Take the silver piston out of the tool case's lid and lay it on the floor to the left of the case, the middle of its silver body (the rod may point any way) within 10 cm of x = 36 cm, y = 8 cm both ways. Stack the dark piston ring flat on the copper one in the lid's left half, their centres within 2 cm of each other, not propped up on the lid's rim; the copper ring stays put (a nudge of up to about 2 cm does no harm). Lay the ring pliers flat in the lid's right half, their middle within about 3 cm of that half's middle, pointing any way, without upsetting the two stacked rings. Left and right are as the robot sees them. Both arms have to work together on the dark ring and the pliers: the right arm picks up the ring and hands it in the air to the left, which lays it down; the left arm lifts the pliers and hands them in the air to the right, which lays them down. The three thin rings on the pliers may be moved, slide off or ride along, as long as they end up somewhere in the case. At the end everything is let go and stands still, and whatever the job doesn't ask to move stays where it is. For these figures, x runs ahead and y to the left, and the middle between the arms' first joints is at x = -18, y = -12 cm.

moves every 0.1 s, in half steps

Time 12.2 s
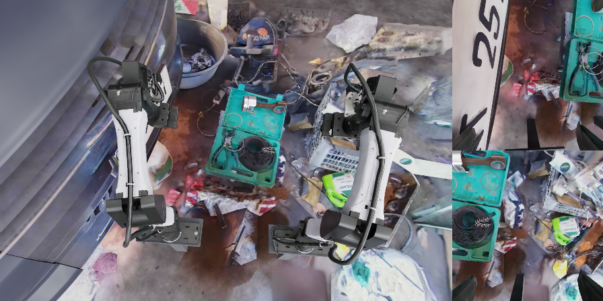C561 R586665359504589546600501491092 L451665368506591541600497490092

L520510514500510500500
L542520527503522500500
L561530540503532500500
L568538542500536500500
L562534536500534500500
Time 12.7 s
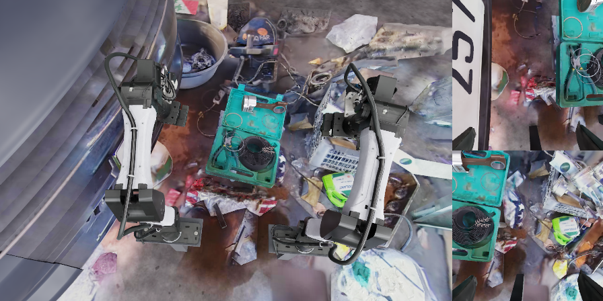C561 R586665359504589546600501491092 L460669375511590542597499476092

L564532535499534498500
L568532536502538499500
L564530535503536497500
L567534532502538499500
L570534535502540499500
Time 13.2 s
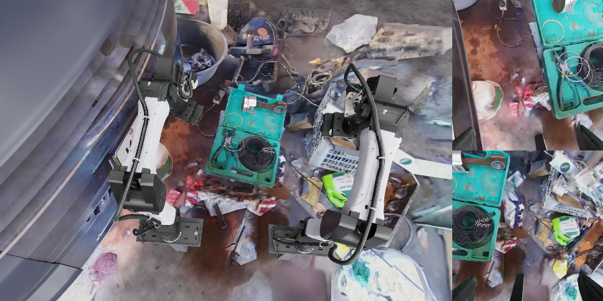C561 R586665359504589546600501491092 L471675383520589540590500456092

L565532533502536499500
L565534536503538500500
L568532539506540500500
L561528535504538502500
L561530537508538503500
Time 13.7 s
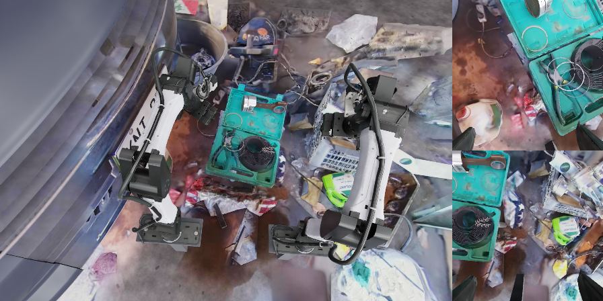C561 R586665359504589546600501491092 L482684391526590536578502438092

L566524546514540504500
L559516541513536502500
L559520541512538505500
L561518550516540507500
L553510544515536505500
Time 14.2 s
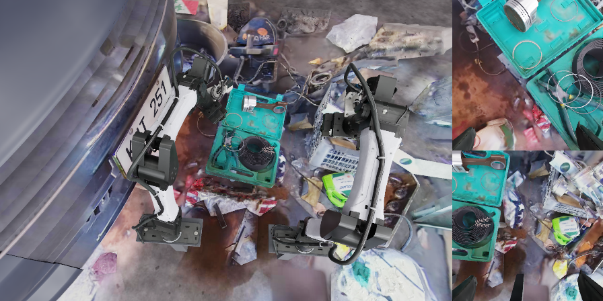C561 R586665359504589546600501491092 L492692399530589534563509423092

L552516545516536507500
L554518554521538509500
L549512545519534507500
L549522545518536511500
L548522553522538513500
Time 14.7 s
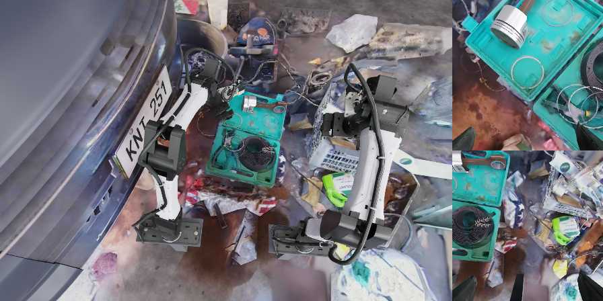C561 R586665359504589546600501491092 L501699408532588535545519413092

L542514549520530512500
L540522547520532514500
L544522554523534515500
L537514547520530512500
L539524546520532514500
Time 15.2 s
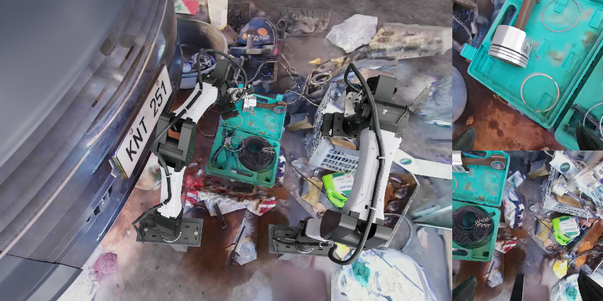C561 R586665359504589546600501491092 L507706416532587538528529409092

L543524553524534516500
L537516547523528512500
L534520540519528513500
L531514539518526511500
L534512542519524510500
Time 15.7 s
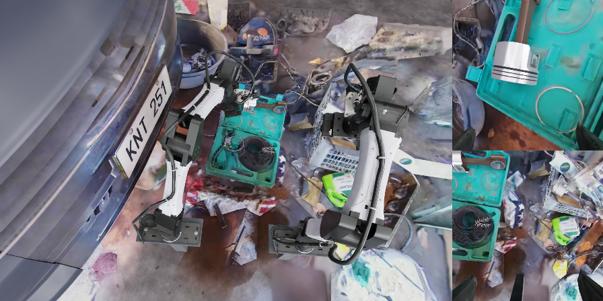C561 R586665359504589546600501491092 L513713424532585542509541409092

L531512534516522510500
L525504523512516508500
L522500523512514505500
L521498524511514504500
L521500524511514504500
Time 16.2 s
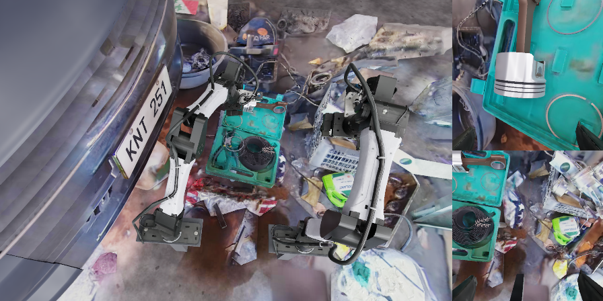C561 R586665359504589546600501491092 L516716428532584543499546411092

L521504521508512503500
L521504519508512503500
L523502520510512502500
L520500517510510502500
L517496514507508502500
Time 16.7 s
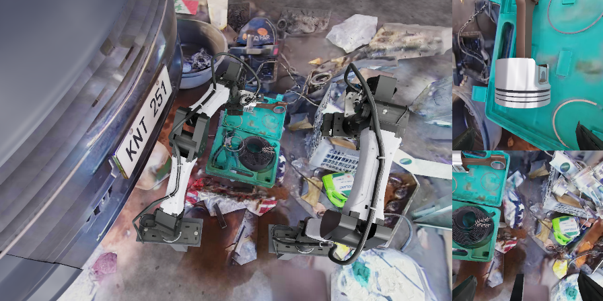C561 R586665359504589546600501491092 L518718430532584544493548413092

L515494511506506500500
L513492510506504500500
L511494507
L511494507
L512494505
L512494505
L512494505
L511494507
L511494507
L511496507
